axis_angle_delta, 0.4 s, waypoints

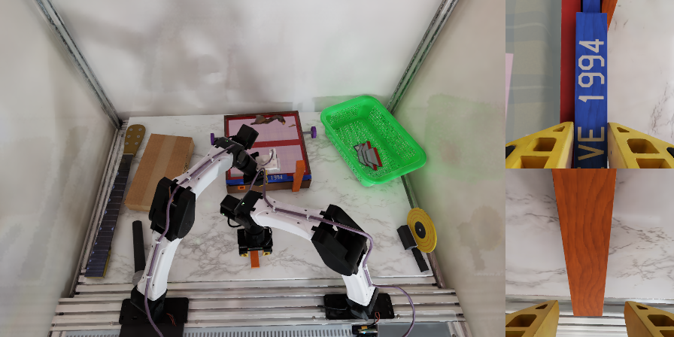R 154 0 58, -27 -1 -96, 7 -100 0, 44. L 410 -38 88, 3 -55 -83, -100 -4 -1, 20. Camera -104 1 986, 52 0 -85, -2 -100 -1

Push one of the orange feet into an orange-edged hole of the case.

right position: 0.3 0.3 -1.8; rotation: -0.09 -1.00 0.00 0.5; gripper: 4.4
left position: 0.0 0.0 0.0; rotation: -0.93 0.28 0.25 0.1; gripper: 0.9
